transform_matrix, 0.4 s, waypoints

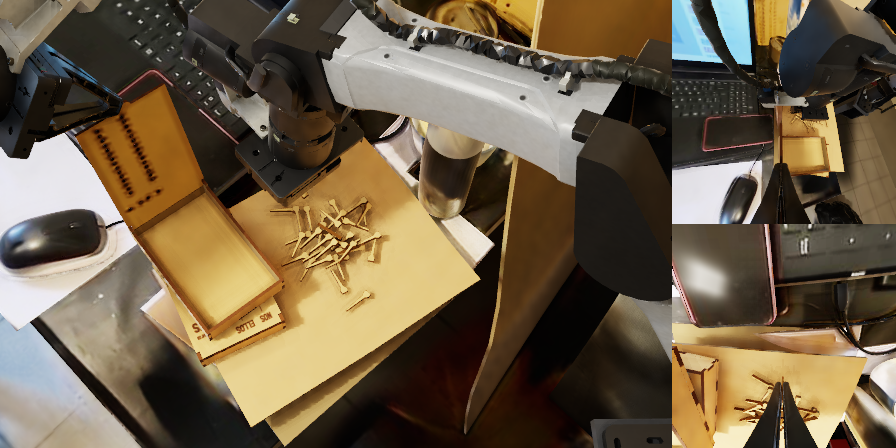R 261 -13 76, 8 9 -99, 66 -75 -1, 4. L 246 131 233, 29 -65 -70, -76 -61 24, 3. Camera -106 -52 748, 43 0 -90, 0 -100 0
right matrix: 0.745 0.662 0.083 0.261 0.656 -0.749 0.091 -0.013 0.122 -0.013 -0.992 0.076; gripper: 0.004
left matrix: 0.582 -0.758 0.295 0.246 -0.458 -0.605 -0.651 0.131 0.672 0.244 -0.699 0.233; gripper: 0.003

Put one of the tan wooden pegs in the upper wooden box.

right matrix: 0.739 0.663 0.123 0.264 0.648 -0.748 0.144 -0.012 0.187 -0.027 -0.982 0.106; gripper: 0.000
left matrix: 0.581 -0.758 0.296 0.247 -0.457 -0.605 -0.652 0.131 0.673 0.244 -0.698 0.233; gripper: 0.000
